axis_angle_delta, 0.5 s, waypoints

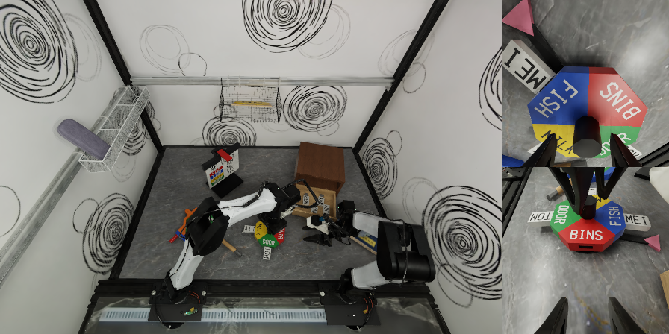R 204 -182 57, 8 85 -53, 100 -10 0, 38. L 225 -35 73, 0 -1 -100, -80 -60 0, 54. Camera -137 52 894, 64 -1 -77, 0 -100 1

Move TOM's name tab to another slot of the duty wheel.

right position: 0.0 0.0 0.0; rotation: -0.17 -0.49 -0.86 0.1; gripper: 3.8
left position: -0.1 0.1 -0.1; rotation: 0.91 -0.41 0.00 0.4; gripper: 2.8
